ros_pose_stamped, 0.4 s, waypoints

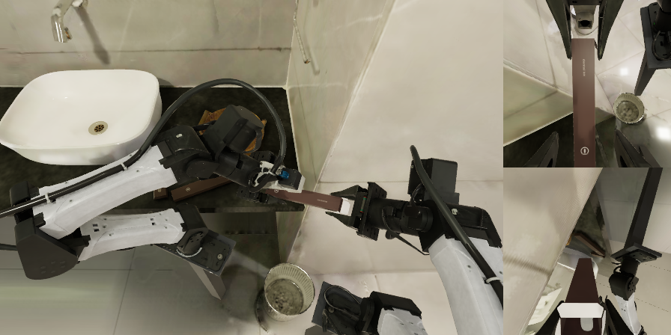R 164 -66 178, 15 78 -60, -93 -10 -36, 36. L 148 46 192, 29 -70 -65, -94 -8 -34, 51. Camera -146 -15 705, 51 24 -83, 41 -91 0
right_pose: {position: {x: 0.1636, y: -0.0657, z: 0.1785}, orientation: {x: -0.714, y: 0.540, z: 0.197, w: 0.401}}
right_gripper: {position: 0.0358}
left_pose: {position: {x: 0.1478, y: 0.0460, z: 0.1916}, orientation: {x: 0.621, y: -0.664, z: 0.391, w: 0.144}}
left_gripper: {position: 0.0510}

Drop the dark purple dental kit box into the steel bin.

right_pose: {position: {x: 0.1620, y: -0.0622, z: 0.1860}, orientation: {x: -0.709, y: 0.533, z: 0.214, w: 0.408}}
right_gripper: {position: 0.0249}
left_pose: {position: {x: 0.1522, y: 0.0464, z: 0.1935}, orientation: {x: 0.626, y: -0.659, z: 0.394, w: 0.137}}
left_gripper: {position: 0.0517}
